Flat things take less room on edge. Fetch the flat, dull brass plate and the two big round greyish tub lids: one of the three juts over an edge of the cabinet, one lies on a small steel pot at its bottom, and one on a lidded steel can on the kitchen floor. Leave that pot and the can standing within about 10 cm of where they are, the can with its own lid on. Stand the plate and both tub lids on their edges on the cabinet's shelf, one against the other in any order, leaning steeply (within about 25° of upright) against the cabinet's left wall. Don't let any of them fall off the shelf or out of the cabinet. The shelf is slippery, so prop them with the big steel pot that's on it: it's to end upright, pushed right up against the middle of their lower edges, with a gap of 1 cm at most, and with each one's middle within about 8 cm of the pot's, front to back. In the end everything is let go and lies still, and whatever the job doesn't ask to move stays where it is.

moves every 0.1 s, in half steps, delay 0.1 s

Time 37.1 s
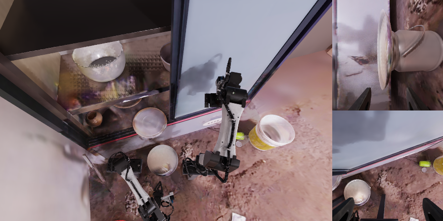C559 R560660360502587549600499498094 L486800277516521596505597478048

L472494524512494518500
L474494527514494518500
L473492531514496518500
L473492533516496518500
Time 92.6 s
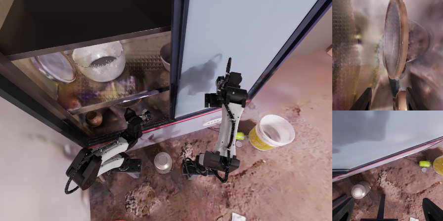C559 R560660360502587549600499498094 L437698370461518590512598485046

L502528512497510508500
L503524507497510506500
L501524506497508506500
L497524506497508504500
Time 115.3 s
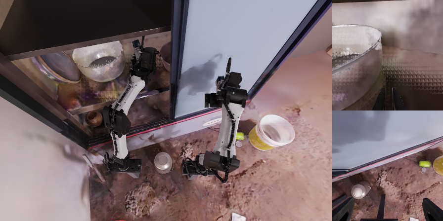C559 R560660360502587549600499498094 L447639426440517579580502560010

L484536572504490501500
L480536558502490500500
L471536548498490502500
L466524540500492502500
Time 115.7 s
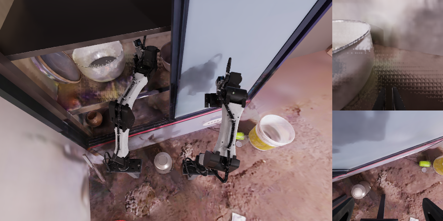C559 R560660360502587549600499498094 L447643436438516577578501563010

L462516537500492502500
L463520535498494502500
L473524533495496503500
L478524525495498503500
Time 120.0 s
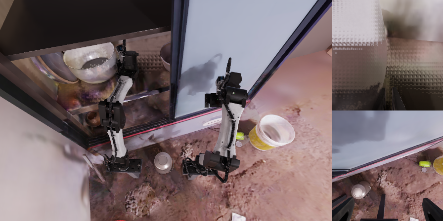C559 R560660360502587549600499498094 L419656437437522574577508563010

L461432464520490499500
L460432466520488499500
L460432466520488499500
L462432466520488499500
L462432466520488499500
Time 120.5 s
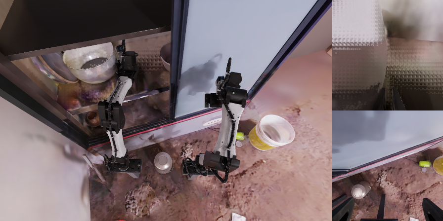C559 R560660360502587549600499498094 L419656437437522575577508563010

L464434469520488499500
L470438471518488499500
L479456479514490500500
L488482488506492501500
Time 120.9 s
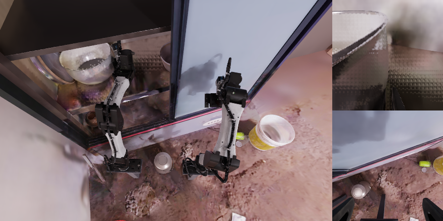C559 R560660360502587549600499498094 L415648434436517575576503564009

L496504497
L500514502
L502514502
L503514505
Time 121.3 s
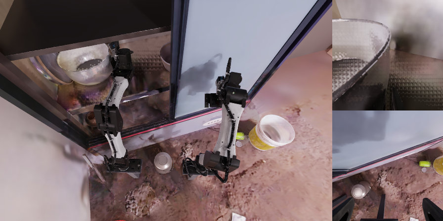C559 R560660360502587549600499498094 L413645433434515574575501567009

L503514505
L503514505
L503514505
L503514505
L503514505
L503514505
L521514493
L539514481
L566516475
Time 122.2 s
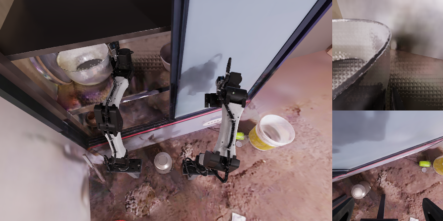C559 R560660360502587549600499498094 L413646432433515572573502568009

L591508473500506498500
L588492478505512497500
L590484464507516497500
L580482449507516495500
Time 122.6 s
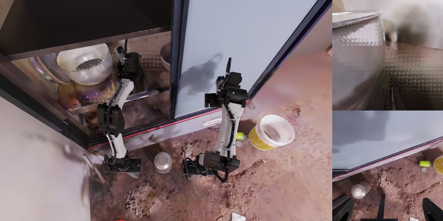C559 R560660360502587549600499498094 L421651428430516569571506570009

L579480443507516495500
L564470432509516495500
L545470424509516495500
L526474419508514497500
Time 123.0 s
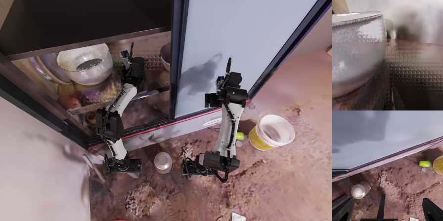C559 R560660360502587549600499498094 L428650418430515570571507570009

L518470418509514495500
L517470422508516497500
L517474424508516497500
L513480425506518499514
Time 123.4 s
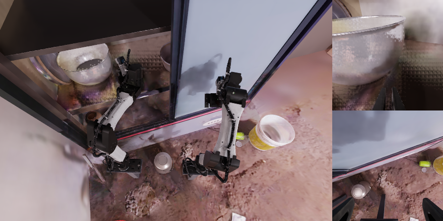C559 R560660360502587549600499498094 L425646401429512569570505571009

L511482425506518501514
L510482429504518501507
L510484427506518501513
L510486429504520503513
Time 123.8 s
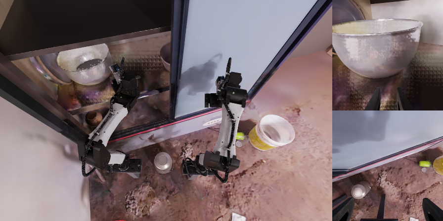C559 R560660360502587549600499498094 L422643387429509569570502572028

L508494428501520504507
L506494430501520504513
L508496432501520506513
L508500441501520506507
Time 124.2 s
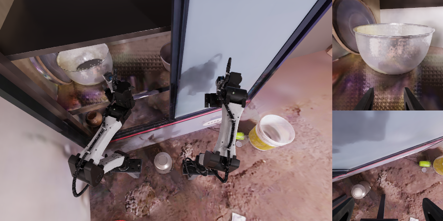C559 R560660360502587549600499498094 L418641373429505570570500571046

L517504466497520506500
L517504478497518506509
L520508485495520505509
L519510482495520505505
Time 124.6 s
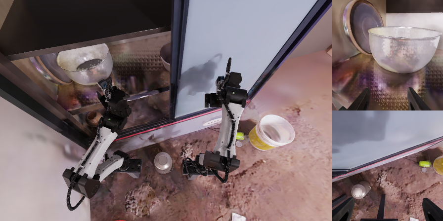C559 R560660360502587549600499498094 L416641365428503570570499572053

L519506482497520506500
L521506491495520505500
L525510497493520505505
L526508502493522505505
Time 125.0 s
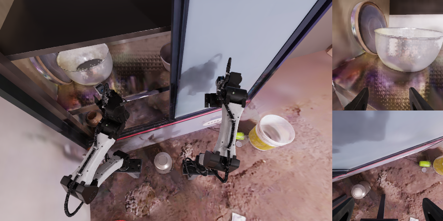C559 R560660360502587549600499498094 L414640360428501569569498572057

L524512501493522507500
L522512499493522507500
L524512501493522507500
L527508508493522505500
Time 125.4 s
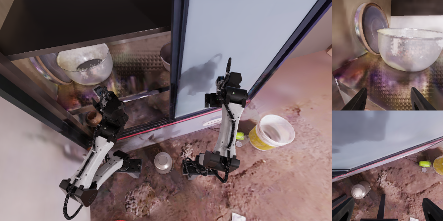C559 R560660360502587549600499498094 L413641357428500570570498572059

L530510514491522505500
L532510519491522505500
L530510518491520505500
L530510518491520505500
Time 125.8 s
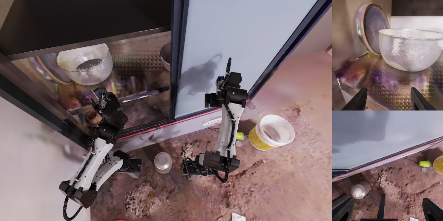C559 R560660360502587549600499498094 L413640356428500570570498572059

L530510518491522505500
L526508518493520505500
L520506515495516503500
L518504513498514502500
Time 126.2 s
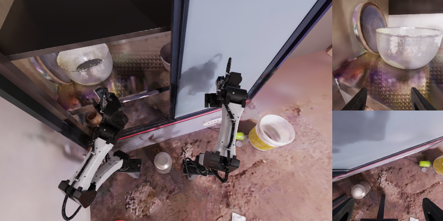C559 R560660360502587549600499498094 L414641357431501572572500569059

L513504510498510502500
L507502507500506500500
L504500503
L500500500
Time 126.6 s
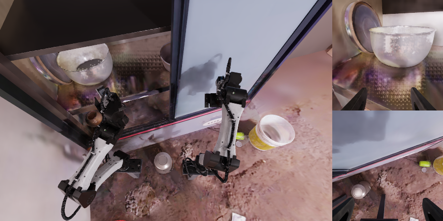C559 R560660360502587549600499498094 L417642358435501576576502565059

hold
hold
hold
hold
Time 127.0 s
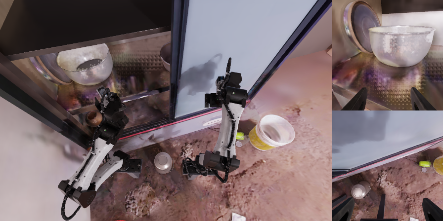C559 R560660360502587549600499498094 L417642358435501576576502565059

hold
hold
hold
hold
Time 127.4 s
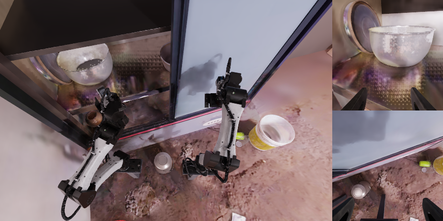C559 R560660360502587549600499498094 L417642358435501576576502565059

hold
hold
hold
hold
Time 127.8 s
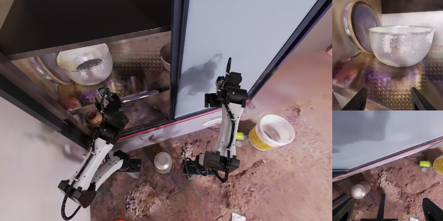C559 R560660360502587549600499498094 L417642358435501576576502565059

hold
hold
